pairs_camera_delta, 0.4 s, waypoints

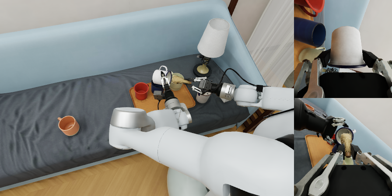R 198 -87 948, -85 -26 46, 27 -96 -4, 21. L 88 -118 1008, -19 -76 63, -23 -59 -78, 83. Camera 974, 0 -55 -84

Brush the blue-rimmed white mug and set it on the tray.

R: position x=-6 y=+0 z=+2 rotation rx=-0.4 ry=-1.3 rz=-1.1 grip=-21 | L: position x=-1 y=+0 z=-1 rotation rx=+0.1 ry=-0.1 rz=-0.1 grip=-40
